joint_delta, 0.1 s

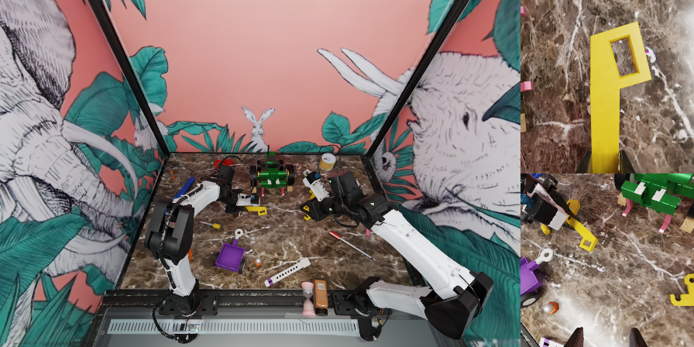R joints 31 70 68 -48 -13 5, 262 -101 236, 41 52 -74, 57 -79 -24, 32. L joints -16 103 71 -40 29 80, 347 119 77, 10 -54 -84, -97 12 -20, 18. Camera -118 71 880, 63 -2 -77, 0 -100 2

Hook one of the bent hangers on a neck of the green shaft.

R595562578410611724499 L485450443610594559482
